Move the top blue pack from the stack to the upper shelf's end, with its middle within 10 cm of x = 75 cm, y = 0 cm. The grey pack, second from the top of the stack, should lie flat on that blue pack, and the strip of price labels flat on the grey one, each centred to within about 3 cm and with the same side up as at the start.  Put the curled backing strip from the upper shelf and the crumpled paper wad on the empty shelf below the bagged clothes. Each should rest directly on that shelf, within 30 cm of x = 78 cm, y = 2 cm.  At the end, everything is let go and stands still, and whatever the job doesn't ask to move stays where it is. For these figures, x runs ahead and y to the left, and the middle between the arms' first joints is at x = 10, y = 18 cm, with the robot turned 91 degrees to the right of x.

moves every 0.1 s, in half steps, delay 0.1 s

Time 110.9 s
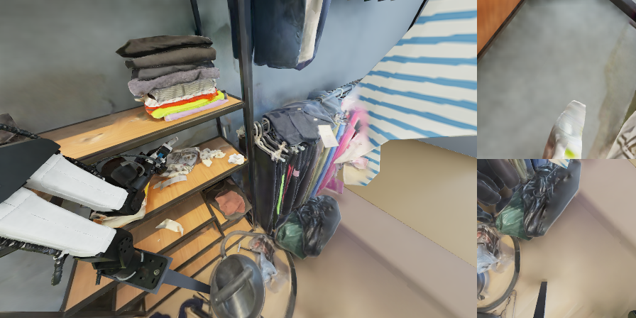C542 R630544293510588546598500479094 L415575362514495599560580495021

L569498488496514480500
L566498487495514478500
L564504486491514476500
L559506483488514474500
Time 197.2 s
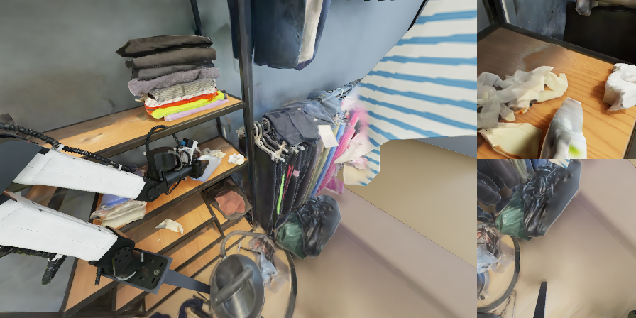C542 R630544293510588546598500479094 L451594360541538583590499456048

L498500499500500500487
L498500499500500500487
L501500498500500500487
L501500498500500500487
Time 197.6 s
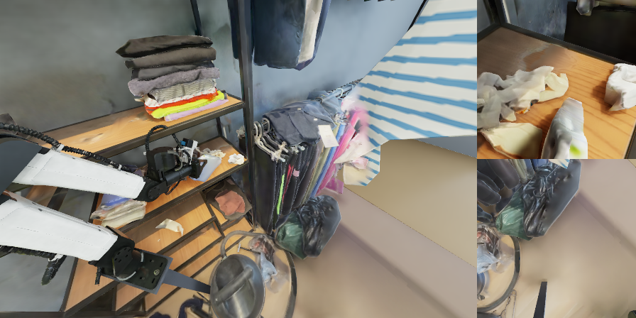C542 R630544293510588546598500479094 L451594360541538583590499456028

L501500498500500500487
L501500498500500500487
L501500498500500500488
L501500498500500500494
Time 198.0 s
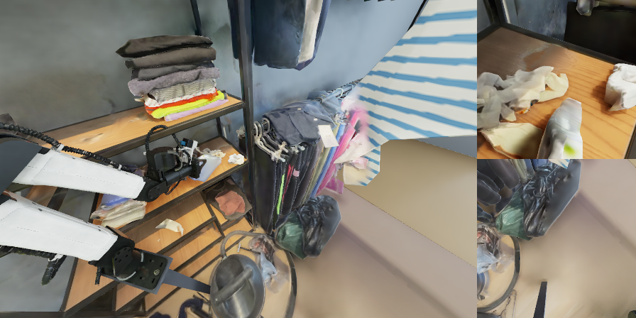C542 R630544293510588546598500479094 L451594360541538583590499456020

L501500498500500500494
L501500498500500500494
L501500498500500500504
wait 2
L501488494505500498500
L499476488510500493500
L498468477520502496500
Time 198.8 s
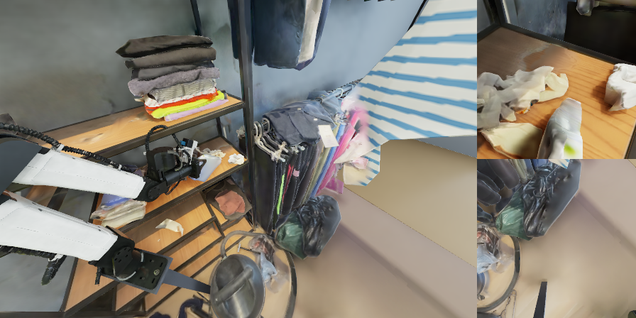C542 R630544293510588546598500479094 L451594360541538583590499456020

L496462465529506500500
L494458460536508508500
L489454462543510516500
L482448472544504525500
